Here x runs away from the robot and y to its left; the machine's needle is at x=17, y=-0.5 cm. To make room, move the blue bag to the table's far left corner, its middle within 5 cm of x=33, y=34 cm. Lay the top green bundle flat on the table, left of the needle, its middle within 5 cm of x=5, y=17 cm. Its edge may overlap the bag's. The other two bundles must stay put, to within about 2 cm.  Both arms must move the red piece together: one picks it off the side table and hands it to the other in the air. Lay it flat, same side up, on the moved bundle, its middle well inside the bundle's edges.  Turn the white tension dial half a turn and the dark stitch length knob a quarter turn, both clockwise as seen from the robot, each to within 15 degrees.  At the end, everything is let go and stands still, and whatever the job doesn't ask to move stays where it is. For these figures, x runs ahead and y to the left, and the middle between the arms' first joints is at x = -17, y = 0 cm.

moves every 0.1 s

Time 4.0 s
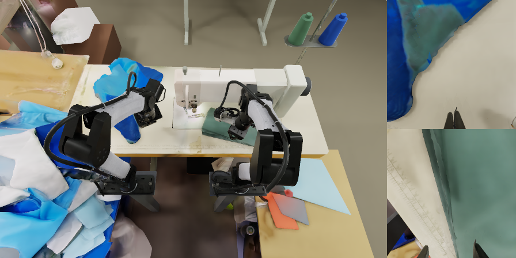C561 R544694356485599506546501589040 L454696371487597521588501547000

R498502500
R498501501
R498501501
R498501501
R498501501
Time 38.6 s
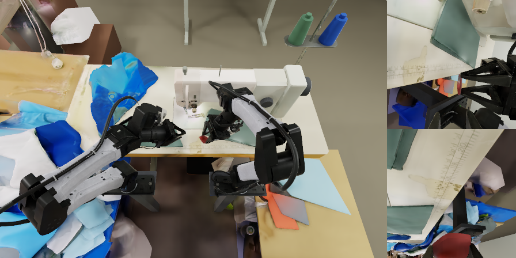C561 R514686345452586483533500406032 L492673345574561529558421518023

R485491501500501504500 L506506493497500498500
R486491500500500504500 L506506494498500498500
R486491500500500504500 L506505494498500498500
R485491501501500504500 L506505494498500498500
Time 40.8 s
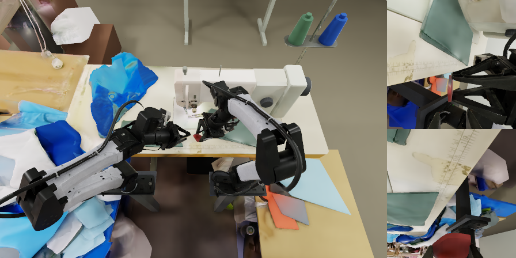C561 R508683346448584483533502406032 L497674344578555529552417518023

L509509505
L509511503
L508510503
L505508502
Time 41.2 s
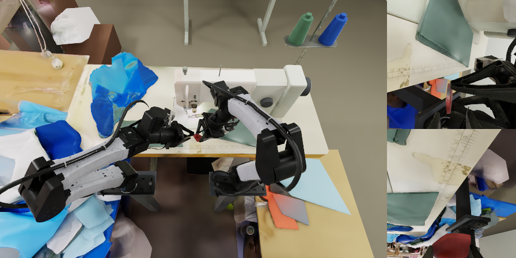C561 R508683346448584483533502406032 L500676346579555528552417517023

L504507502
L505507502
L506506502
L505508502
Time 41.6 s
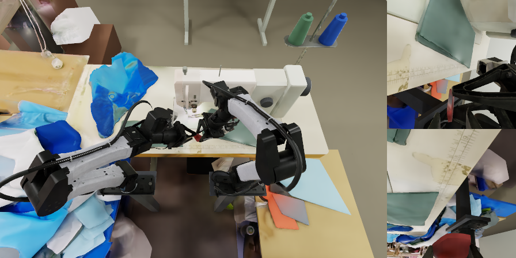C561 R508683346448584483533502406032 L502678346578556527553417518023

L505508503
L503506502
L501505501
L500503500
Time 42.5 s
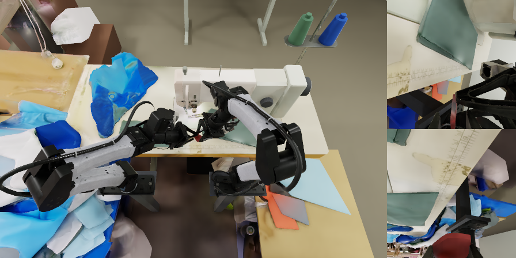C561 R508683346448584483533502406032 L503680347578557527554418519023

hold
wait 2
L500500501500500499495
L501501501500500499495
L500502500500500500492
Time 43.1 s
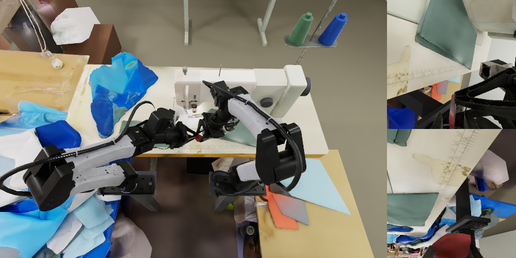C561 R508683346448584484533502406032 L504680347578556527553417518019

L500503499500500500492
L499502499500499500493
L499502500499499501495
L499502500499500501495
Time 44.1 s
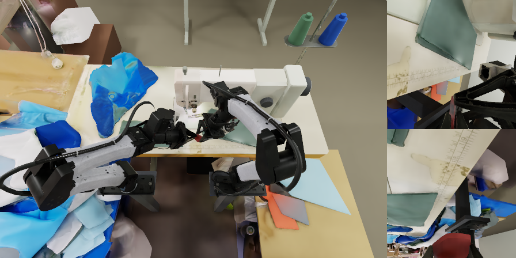C561 R508683346448584483533501406032 L504680347578556527553417519004

R499499501500500500519
R500499501500500500511
hold
hold
R499499502
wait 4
L488491497
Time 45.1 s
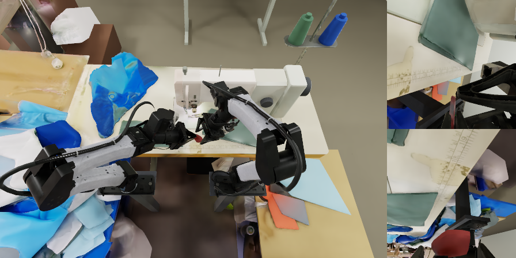C561 R508683346448584483533502406049 L503681346577558527555419520004

L475484494500501500500
L476476496503502498500
R509503503 L478481507504506498500
R519507506500500499500 L477489516503509499500
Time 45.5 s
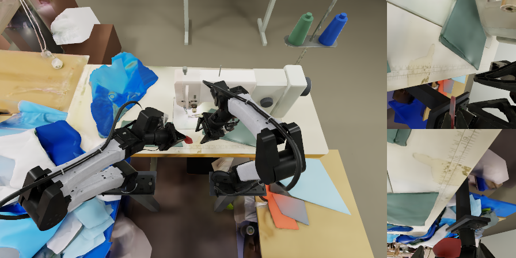C561 R509683346448584483533501405049 L491681346573562527557422525004

R525508509502499499500 L475492521503512500500
R527507508507495498500 L477493519505515498500
R527506506512492496500 L478493519507515496500
R528506504515490494500 L477493520509514495500
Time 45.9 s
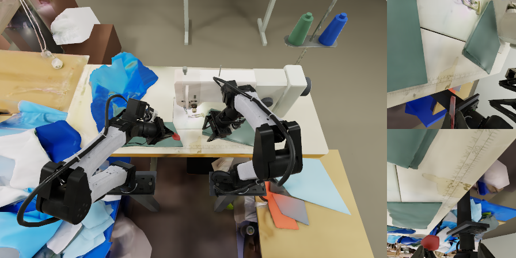C561 R515684350449585487534506406049 L479686352571567520561427530004

R528506502516489492500 L475495521510513495500
R529507499516489491500 L474495522511512494500
R529509496514490490500 L473497523512512494500
R529510495513490490500 L472498523513511494500
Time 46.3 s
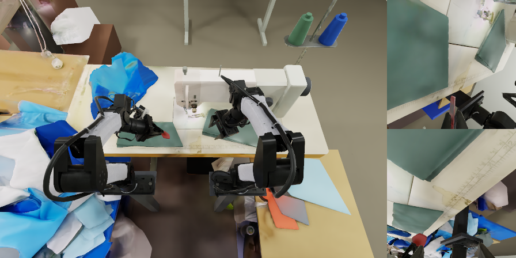C561 R522684352454589497543519412049 L468690356573566514561426529004

R529509495513490489500 L470500524514510494500
R528509495513490489500 L468502523515509494500
R527508496513490489500 L469505521515509493500
R525508497512490489500 L473506519515509493500
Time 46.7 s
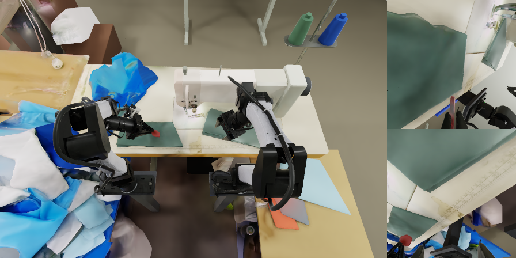C561 R529684352460591506551528419049 L457694360577562512558423525004

R523508497510491490500 L477506517515509493500
R520508496508493491500 L480504516515508494500
R517509496506494492500 L484502516514506495500
R516508497506495492500 L490502514512504497500
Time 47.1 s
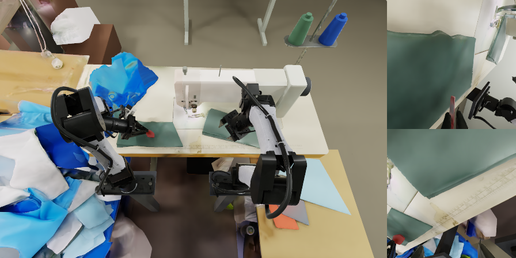C561 R533683352464593512558532425049 L451698361581558510556419517004

R516508497506495492500 L495503512510502497500
R516507496506496492500 L497503511507500498500
R515508496506496492500 L497504510506499498500
R515508496505496493500 L498504509505499497500
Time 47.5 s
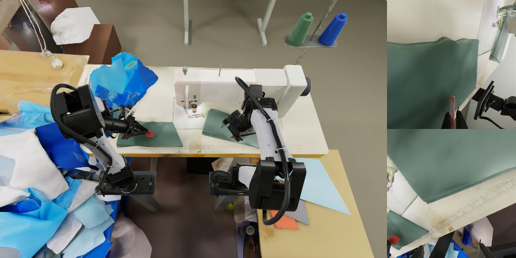C561 R536683353467593517562535430050 L451700362581558510556418513004

R515508496505496493500 L498505507504499497500
R514508496504497493500 L499505506503499497500
R511508496502497494500 L499502506503498497500
R508508496501499496500 L499500505503498497500
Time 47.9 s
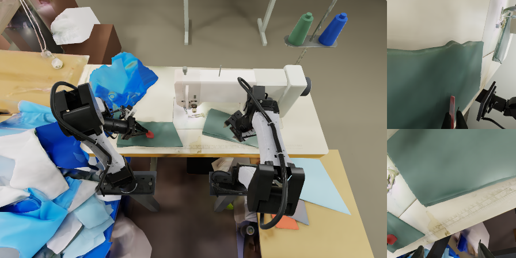C561 R538683353470593521566536434050 L450702363581557510556418512004

R507508496500500497500 L500499505503498497500
R506508496500500497500 L500498504502498497500
R506508495499500497500 L500498504502499497500
R506508495499500497500 L500498504502499497500
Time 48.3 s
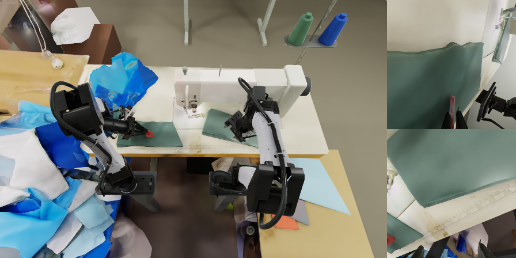C561 R539684353471593521567535434050 L450702363582557511556418512004

R505507496 L500499504502499497500
R503504498 L500498504502499498500
R502502499 L500498503
L500499502
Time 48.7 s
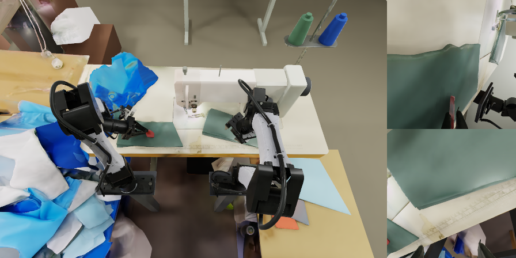C561 R540685352473594520567534434050 L450702363583555512554416511004

hold
hold
hold
hold
R509498502506497496538 L499500501500500501540
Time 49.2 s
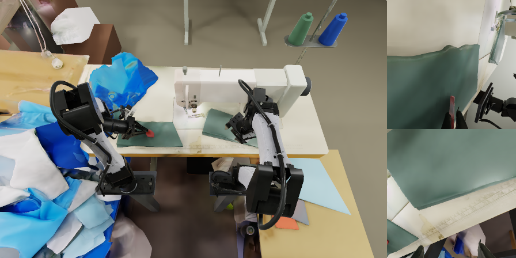C561 R540685352473594520567534434050 L450702364583555512553416511004

R518497503512493491538 L499500501500500501540
R524495504516490487518 L499500501500500501522
R525495504516487485500 L498502500
R525495504515486484500 L489498498
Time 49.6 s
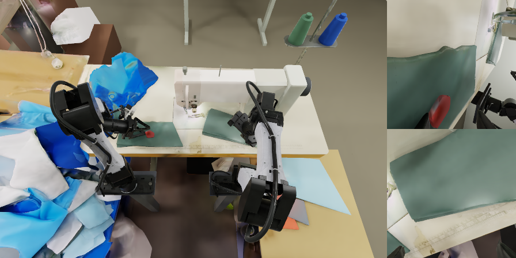C561 R547683354481592535574537444087 L451701364584553513552415511043

R524495504514485483500 L481494497
R522494505514484482500 L477490499502498508500
R521493506514484481500 L480488502504497512500
R520493506513484481500 L490484504504493517500
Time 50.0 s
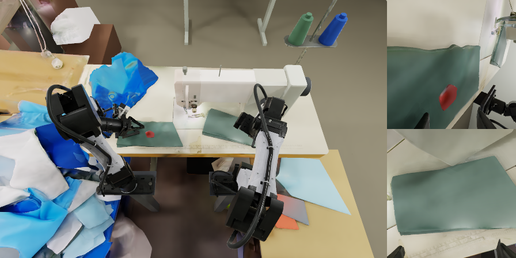C561 R556680357494585552587530461087 L444698365578560518559420510043

R519493506513485481500 L496481506504489519500
R518493506512485481500 L511482501501485517500
R516492506512485481500 L525486496497483514500
R511492507510485484500 L536492492496481509500
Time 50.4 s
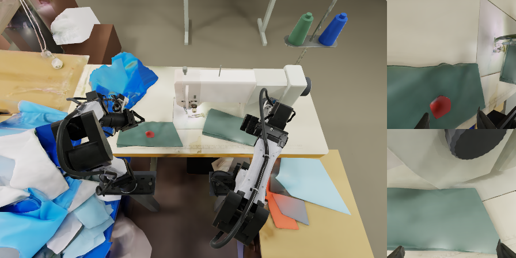C561 R565678359506577564595515474087 L447690369560572535575434505043

R507493507509485486500 L540497490496480506500
R504494507508486488500 L538503487494480503500
R503495506508487489500 L536508486495480500500
R503494506508488489500 L534511487496479499500
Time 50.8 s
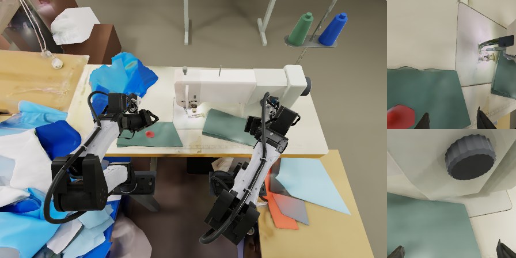C561 R569676361511569572599501484087 L462687368553571546578437506043

R502494507508488489500 L534513486497480498500
R499495505505490493500 L519513491496482499500
R499496505505490493500 L516513491498481498500
R501494506507489492500 L521511491502481497500
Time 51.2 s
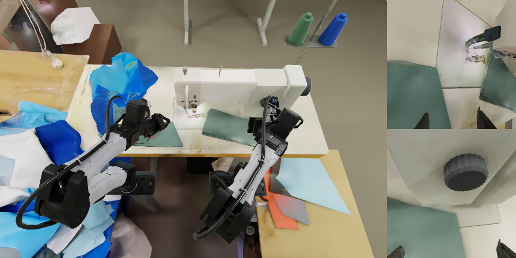C561 R572674363513562577599491491087 L475687365551567554575435510043

R501494507508489490500 L528509488504482496500
R501493508508487488500 L525507490506478494500
R501493508509486485500 L522504493508475493500
R499495506507488489500 L507506497505477495500
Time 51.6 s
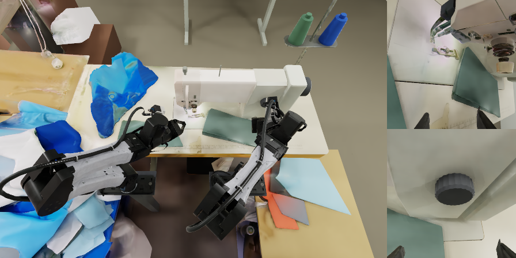C561 R575671365516553583597477496087 L489685361553556564568427507043

R497496506506487489500 L501504500506475495500
R499494508508485486500 L505498500510475494500
R499493509509484483500 L510493499513475492500
R497497508508483483500 L505492502514472492500
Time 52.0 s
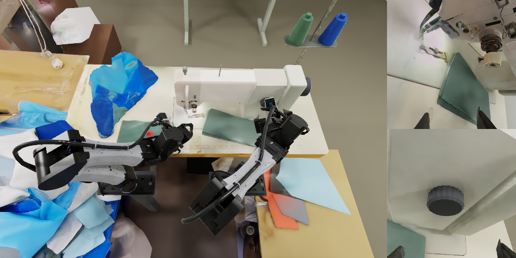C561 R578668366517541589591460502087 L497685359546547576561422511043

R495500508507482483500 L501486506515471491500
R494502508507481483500 L501481508516471490500
R491505509506480483500 L500477511516471488500
R488506510506480483500 L498479512515472488500
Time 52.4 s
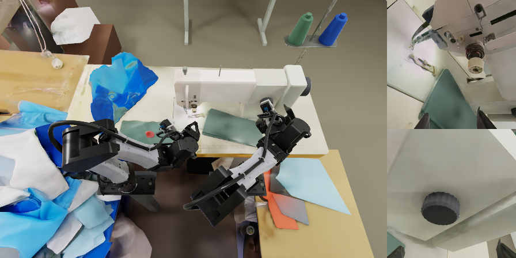C561 R579667369511529595577437510087 L501682360528530591550415512043

R487509513512484488500 L494482513514473489500
R488510514515488493500 L493485512513475490500
R487516509510492503500 L492489508510480492500
R487516505502494510500 L494491506508486495500
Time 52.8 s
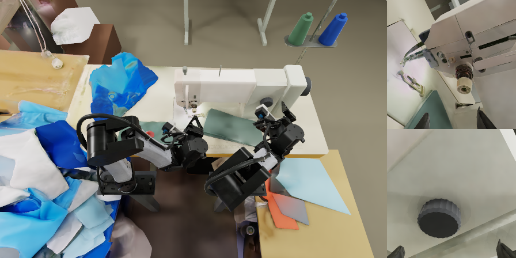C561 R580669373506513599566425505087 L501679364510517598539409512043

R488510503499495510500 L497492506507490496500
R490503503500495507500 L499495506506493498500
R491502503500495506500 L499498506506494502500
R491503503500495506500 L498499508505494503500
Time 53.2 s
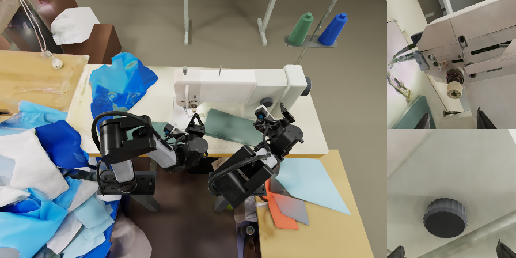C561 R579670373505513599568427506087 L503677365507510599531405508043

R491503503500495505500 L497500509504494505500
R493502502500496504500 L497499507503495505500
R495501501500498502500 L498499503502496505500
R497500500 L497500501501497505500
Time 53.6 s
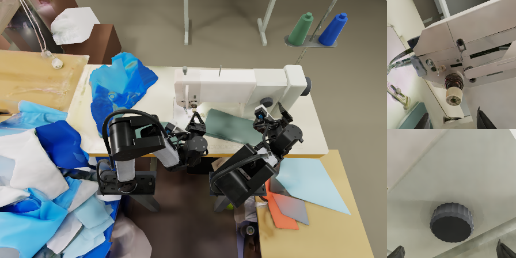C561 R577671373501513599571430508087 L503677367503507600533406505043

L497500501501497503500
L497500501501497502500
L497500500500498502500
L498500500
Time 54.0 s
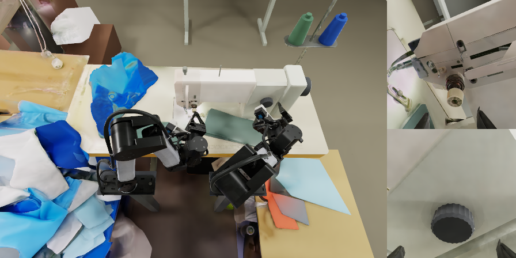C561 R577671373501513599571430508087 L502678367502507600535407506043

hold
L500497500
L500498500
hold
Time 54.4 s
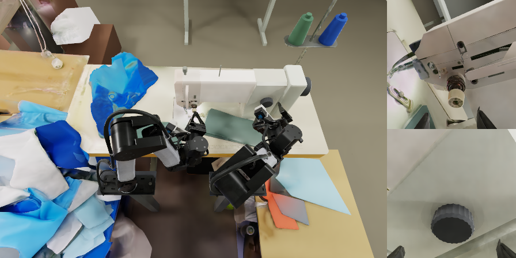C561 R577671373501512599571430508087 L502678368501507600536407506043

hold
L500498500
L500498500
hold
hold
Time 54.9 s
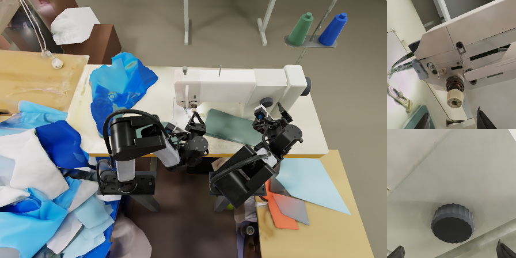C561 R577671373501513599571430508087 L502677368501507600536407506043

hold
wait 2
R499500504503500500500 L503500503501500500500
R498500507506500500500 L506500506502500500500
R500504509503501503500 L506502509
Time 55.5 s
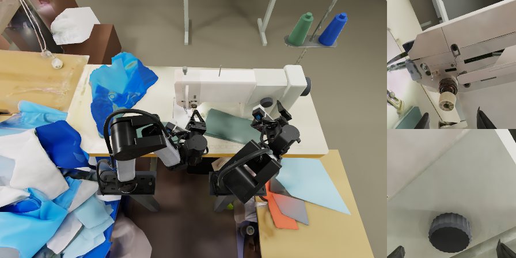C561 R575670375499507600568427506087 L503675369500504600530405504043

R502507510499502506500 L505507510500501506500
R504503510499502504500 L504508510500501506500
R506499510501503502500 L505506509500502505500
R507496508501503501500 L505508506499502506500
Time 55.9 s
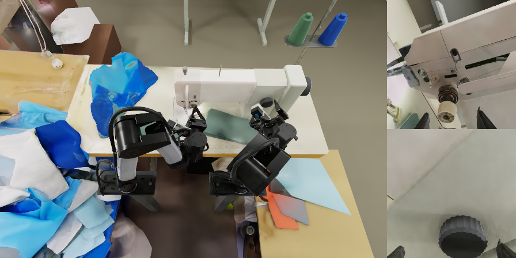C561 R574672377498509600571430507087 L502675372498504600531405504044

R508495509 L505507506499502505500
R508494510 L505507506499502505500
R508493512 L504508507499502505500
R509490512502502499500 L504508507499503505500
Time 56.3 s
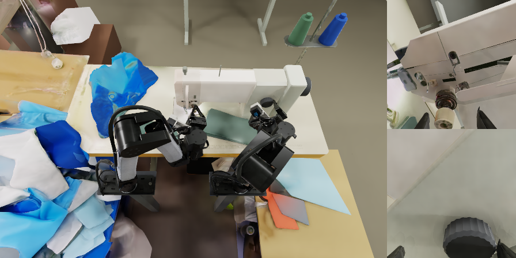C561 R574674379498511599572431508087 L502675374498504600531405504044

R509489510503502499500 L505509504499503505500
R509489507503502499500 L505508502499503505500
R508490506503502499500 L505508501499502505500
R508490506503502499500 L505507501499502504500
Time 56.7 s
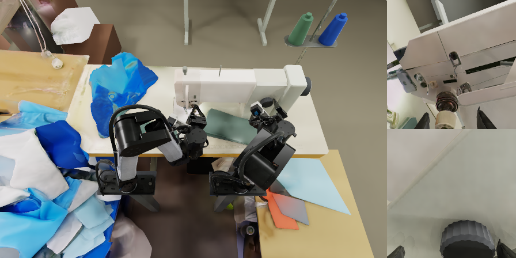C561 R574673380499510600571430507087 L502675375499504600531405504044

R507490506502502499500 L504507501500502504500
R506493504 L503508500499502505500
R504495502 L503507500499501504500
R502496501 L502504500
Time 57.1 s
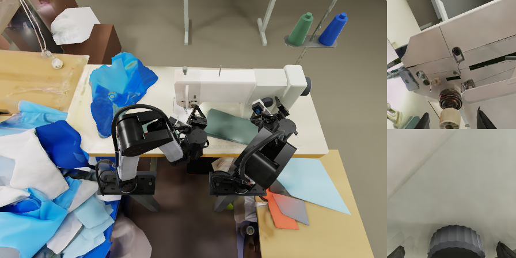C561 R576671381500509600571430506087 L503677375500505600534406504044

R501498500 L501502500
hold
hold
hold
